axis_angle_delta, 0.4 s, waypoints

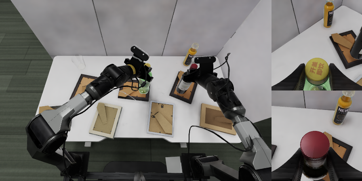R 392 -258 273, 75 9 -66, 12 -99 -1, 29. L 392 -39 300, 59 -52 -62, -66 -75 0, 30. Camera 3 -5 848, 44 2 -90, 3 -100 -1

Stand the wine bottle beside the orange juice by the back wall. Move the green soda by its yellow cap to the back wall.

right position: 2.4 0.1 1.9; rotation: 0.08 -0.98 0.19 0.5; gripper: 0.0
left position: 1.6 2.1 2.1; rotation: -0.14 -0.13 0.98 3.0; gripper: 0.0
